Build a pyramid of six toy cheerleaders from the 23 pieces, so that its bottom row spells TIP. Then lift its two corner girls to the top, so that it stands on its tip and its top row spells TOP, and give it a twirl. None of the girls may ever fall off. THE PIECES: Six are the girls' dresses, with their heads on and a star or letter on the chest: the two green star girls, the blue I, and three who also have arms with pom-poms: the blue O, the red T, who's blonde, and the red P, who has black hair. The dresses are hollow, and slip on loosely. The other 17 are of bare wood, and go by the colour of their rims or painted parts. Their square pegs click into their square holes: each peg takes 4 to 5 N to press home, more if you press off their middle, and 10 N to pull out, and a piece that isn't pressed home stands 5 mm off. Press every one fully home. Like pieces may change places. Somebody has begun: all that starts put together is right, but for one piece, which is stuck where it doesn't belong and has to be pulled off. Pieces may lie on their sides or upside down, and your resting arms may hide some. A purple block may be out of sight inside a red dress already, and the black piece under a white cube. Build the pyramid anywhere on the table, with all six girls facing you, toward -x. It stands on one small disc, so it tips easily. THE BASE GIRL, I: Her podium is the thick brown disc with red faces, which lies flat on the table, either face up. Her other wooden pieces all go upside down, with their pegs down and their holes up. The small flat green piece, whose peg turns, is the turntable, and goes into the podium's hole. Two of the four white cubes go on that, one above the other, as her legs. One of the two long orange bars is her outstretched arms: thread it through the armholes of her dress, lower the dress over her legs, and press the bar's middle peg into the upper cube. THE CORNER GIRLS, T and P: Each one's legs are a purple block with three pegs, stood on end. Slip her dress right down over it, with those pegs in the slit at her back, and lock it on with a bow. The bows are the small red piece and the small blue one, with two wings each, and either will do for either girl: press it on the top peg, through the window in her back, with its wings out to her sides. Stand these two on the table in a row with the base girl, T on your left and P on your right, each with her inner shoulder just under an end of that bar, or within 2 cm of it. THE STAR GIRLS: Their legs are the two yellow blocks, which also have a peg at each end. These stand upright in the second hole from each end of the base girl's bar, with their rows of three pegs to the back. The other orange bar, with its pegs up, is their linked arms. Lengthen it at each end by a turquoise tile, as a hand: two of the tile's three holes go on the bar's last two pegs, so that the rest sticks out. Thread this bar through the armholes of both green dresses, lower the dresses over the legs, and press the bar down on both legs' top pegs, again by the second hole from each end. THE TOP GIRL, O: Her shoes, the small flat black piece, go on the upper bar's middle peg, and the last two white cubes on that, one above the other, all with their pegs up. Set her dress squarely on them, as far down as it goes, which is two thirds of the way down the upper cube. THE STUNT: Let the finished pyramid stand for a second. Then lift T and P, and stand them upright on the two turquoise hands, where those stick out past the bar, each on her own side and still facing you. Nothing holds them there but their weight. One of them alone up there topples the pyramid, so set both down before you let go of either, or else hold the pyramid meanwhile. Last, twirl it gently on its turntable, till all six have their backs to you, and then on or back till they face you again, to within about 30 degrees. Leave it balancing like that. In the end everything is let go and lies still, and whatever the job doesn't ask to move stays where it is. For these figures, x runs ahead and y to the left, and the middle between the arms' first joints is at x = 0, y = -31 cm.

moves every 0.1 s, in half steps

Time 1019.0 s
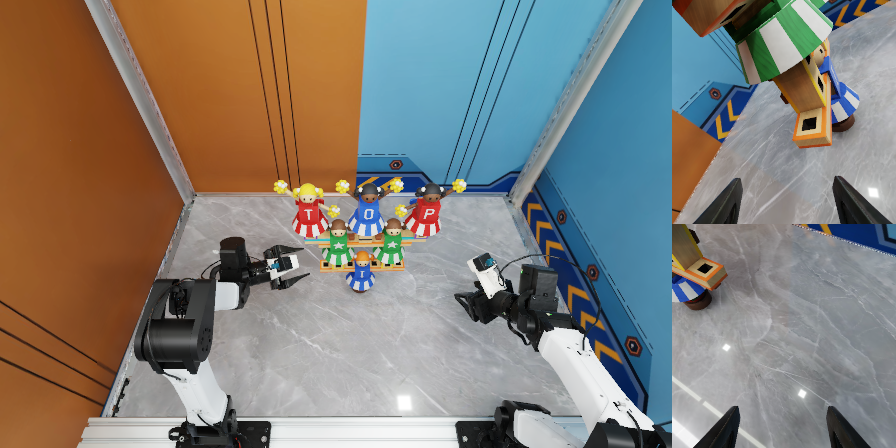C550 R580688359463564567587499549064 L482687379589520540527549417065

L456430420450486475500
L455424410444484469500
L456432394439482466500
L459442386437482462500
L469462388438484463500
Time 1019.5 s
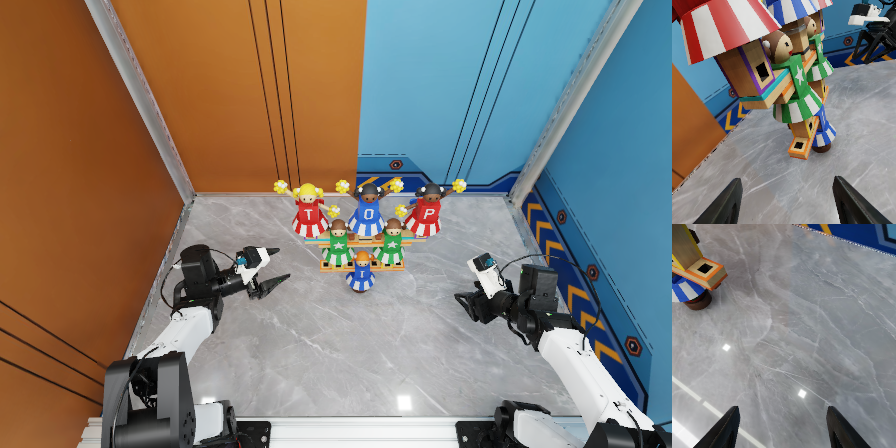C550 R580688359463564567587499549064 L471667364586513549544527414065

L480482402442488465500
L489500420447490468500
L494514439454494475500
L496516450465492480500
L495514456475492487500
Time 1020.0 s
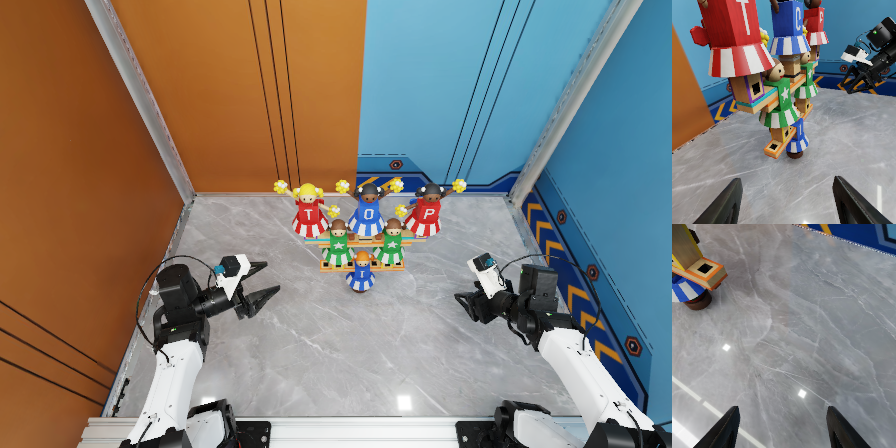C550 R580688359463564567587499549064 L468660351585510552552505415065

L495516459483492489500
L495514466487494491500
L498518473487494494500
L498518477487494494500
L498518477489494495500
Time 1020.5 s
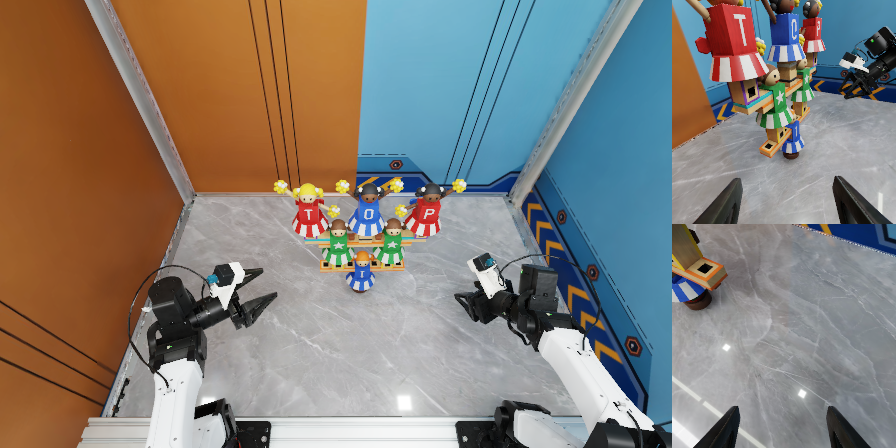C550 R580688359463564567587499549064 L467658346583508556555504417065

L495520478489494495500
L496520481487496494500
L498522485487496494500
L500524488487498494500
L501526491489498495500
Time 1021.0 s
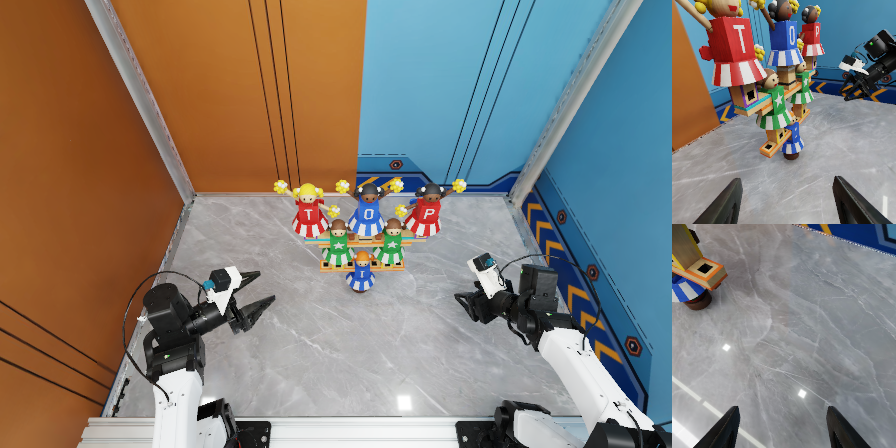C550 R580688359463564567587499549064 L467656344582507557557505418065

L500526496489498495500
L500526496489498495500
L500524496490498496500
L500522496492498497500
L500520496492498497500
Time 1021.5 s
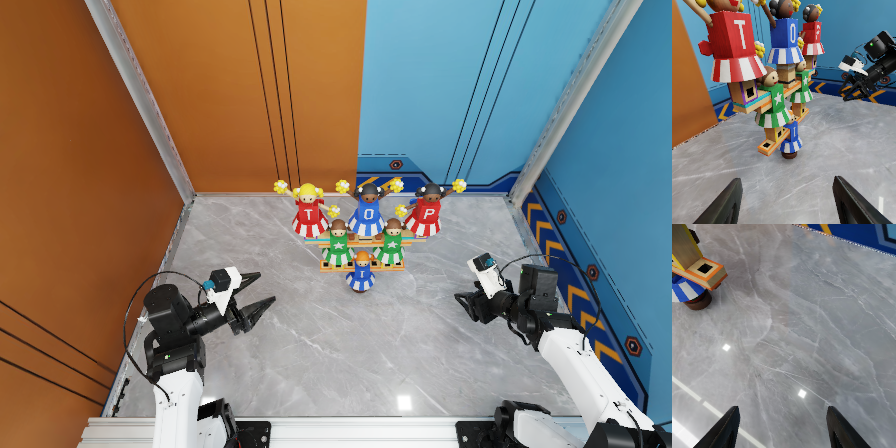C550 R580688359463564567587499549064 L467657344582507557557503418065

L500520496492498497500
L500520496492498497500
L500520496492498497500
L500520496492498497500
L499518497494498498500
L498512499
L498508499
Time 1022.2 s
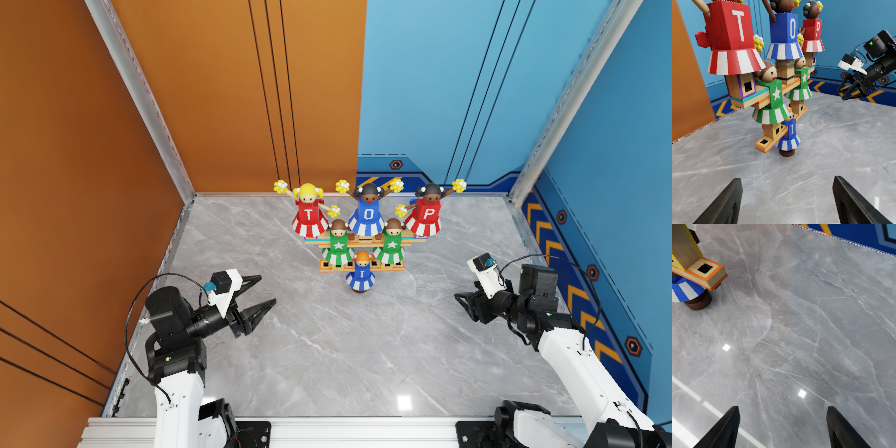C550 R580688359463564567587499549064 L467659343582507557557501418065

L497506501
L499506502
L499506502
L499506502
L499506502
L499506502
L499504502
hold
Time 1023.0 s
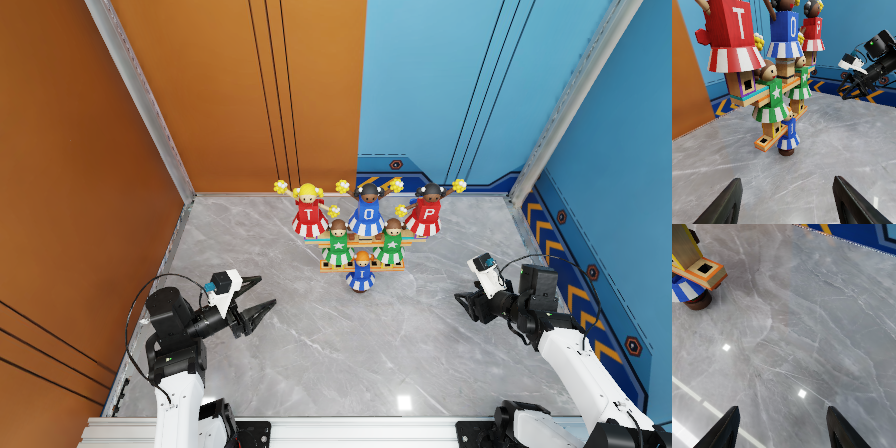C550 R580688359463564567587499549064 L467659343582508557557500418065

hold
hold
hold
hold
hold
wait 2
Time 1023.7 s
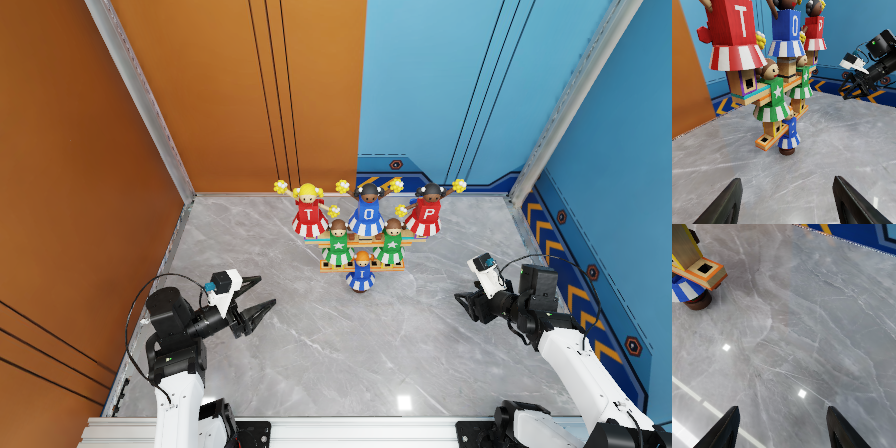C550 R580688359463564567587499549064 L467660343581508558558500418065

hold
hold
hold
hold
hold
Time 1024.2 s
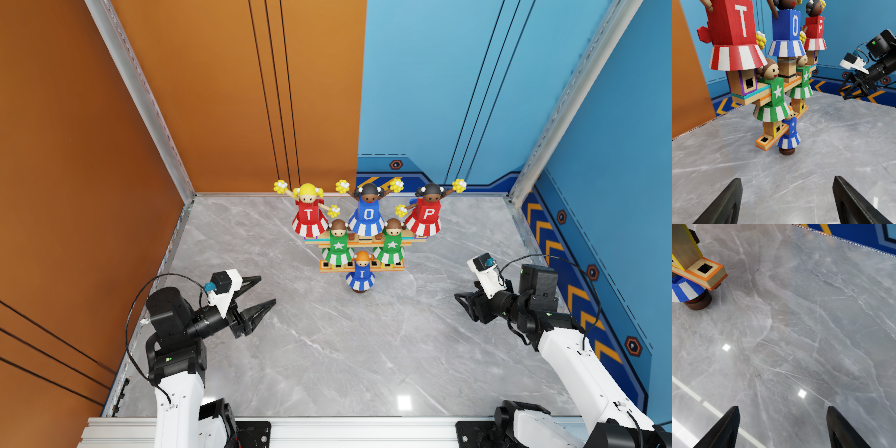C550 R580688359463564567587499549064 L467660343581508558558500418065

done
